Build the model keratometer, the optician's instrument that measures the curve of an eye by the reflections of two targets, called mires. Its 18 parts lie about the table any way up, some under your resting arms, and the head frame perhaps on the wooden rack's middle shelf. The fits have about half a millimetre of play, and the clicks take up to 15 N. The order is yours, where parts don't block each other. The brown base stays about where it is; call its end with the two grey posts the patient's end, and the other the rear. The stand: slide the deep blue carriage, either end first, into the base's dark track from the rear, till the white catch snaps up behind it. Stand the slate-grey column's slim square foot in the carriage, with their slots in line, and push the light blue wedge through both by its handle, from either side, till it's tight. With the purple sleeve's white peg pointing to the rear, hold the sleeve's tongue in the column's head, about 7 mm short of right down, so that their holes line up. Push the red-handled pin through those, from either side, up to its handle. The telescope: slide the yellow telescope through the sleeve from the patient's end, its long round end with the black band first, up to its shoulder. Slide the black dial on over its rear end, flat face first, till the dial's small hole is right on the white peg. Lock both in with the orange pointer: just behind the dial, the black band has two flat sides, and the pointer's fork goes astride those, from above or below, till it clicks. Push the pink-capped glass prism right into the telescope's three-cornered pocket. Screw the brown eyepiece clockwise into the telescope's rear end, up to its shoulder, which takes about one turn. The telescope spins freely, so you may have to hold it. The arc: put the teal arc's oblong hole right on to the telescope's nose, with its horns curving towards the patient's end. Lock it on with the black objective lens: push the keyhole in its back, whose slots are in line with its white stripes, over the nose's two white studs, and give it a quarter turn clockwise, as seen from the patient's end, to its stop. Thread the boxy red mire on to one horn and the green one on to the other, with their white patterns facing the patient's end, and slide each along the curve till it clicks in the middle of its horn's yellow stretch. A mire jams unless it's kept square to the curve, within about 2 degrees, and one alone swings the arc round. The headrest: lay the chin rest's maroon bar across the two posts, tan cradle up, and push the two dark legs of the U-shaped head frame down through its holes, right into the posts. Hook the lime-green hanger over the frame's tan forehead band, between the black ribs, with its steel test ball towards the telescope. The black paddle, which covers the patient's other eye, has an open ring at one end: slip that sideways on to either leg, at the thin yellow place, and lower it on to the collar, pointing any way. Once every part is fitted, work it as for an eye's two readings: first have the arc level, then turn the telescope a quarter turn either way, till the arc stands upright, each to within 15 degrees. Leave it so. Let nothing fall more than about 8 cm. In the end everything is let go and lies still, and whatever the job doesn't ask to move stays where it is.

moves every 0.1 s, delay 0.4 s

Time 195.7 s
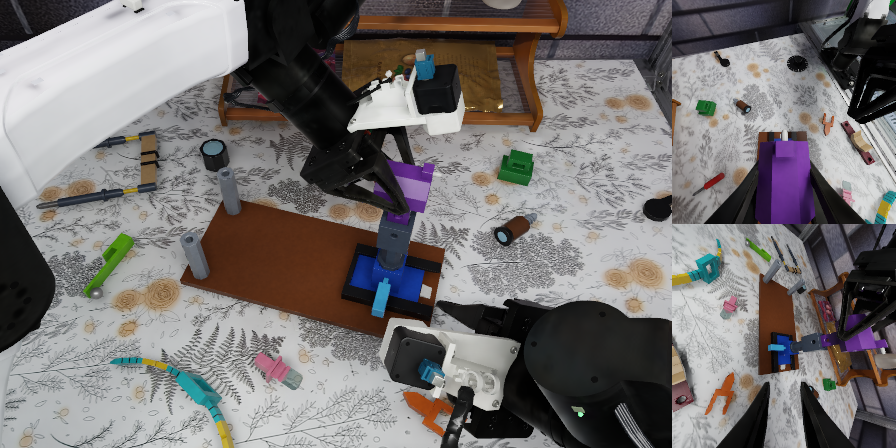C553 R523607302453556568529436572033 L518600333567571477470498405042

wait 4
L500506501500500502490
L500510502
L500512503500499503490
L500515503
L500516503
L499514502
L499512502
L499512502
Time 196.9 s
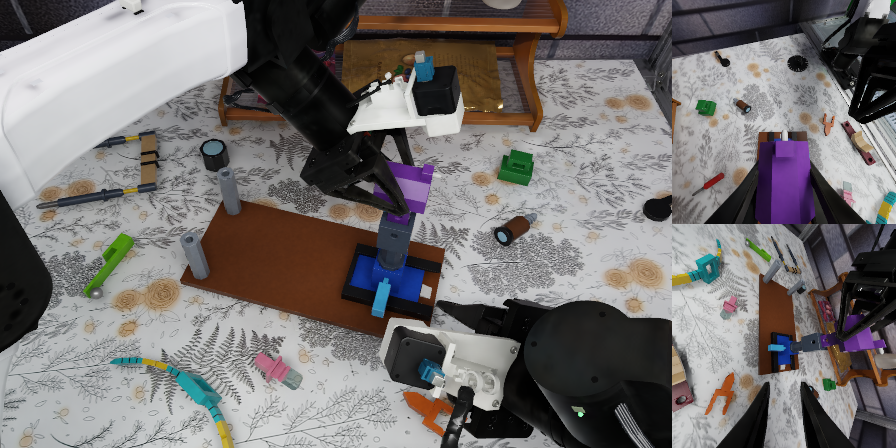C553 R523607302453556569529436572033 L518601333567571477470498405042

L499511501
L499507501
L500503500501500501490
hold
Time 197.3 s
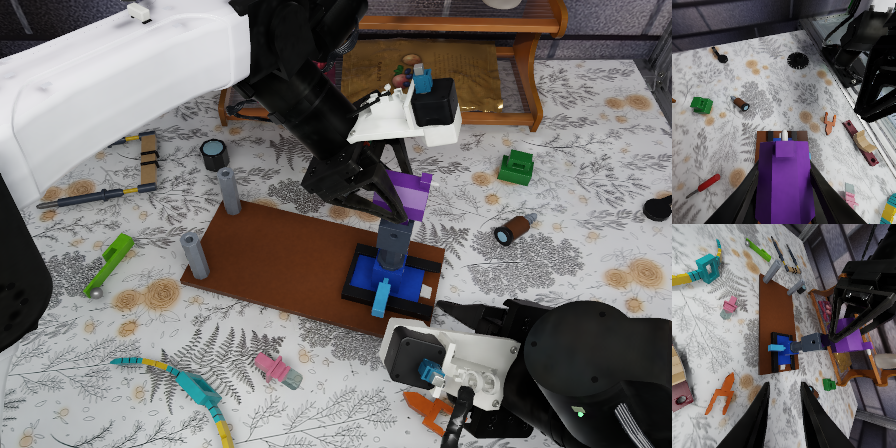C553 R523607302453556569529436572033 L518604333567571477471497404042

hold
hold
hold
hold
